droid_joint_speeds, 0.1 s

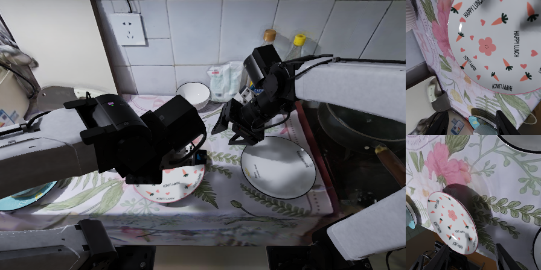R joints 22 86 58 -42 -28 38, 271 -34 109, 11 56 -82, -16 -81 -57, 54. L joints -52 60 46 -63 -34 40, 192 140 135, 55 21 -81, -83 3 -56, 54. Camera -88 14 544, 64 1 -77, 0 -100 -1

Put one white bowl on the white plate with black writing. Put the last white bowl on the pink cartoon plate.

[-0.10, 0.05, 0.13, -0.18, 0.22, 0.24, 0.42, 0.82, 0.45, 0.30, 0.35, 0.56, 0.99, 0.43]
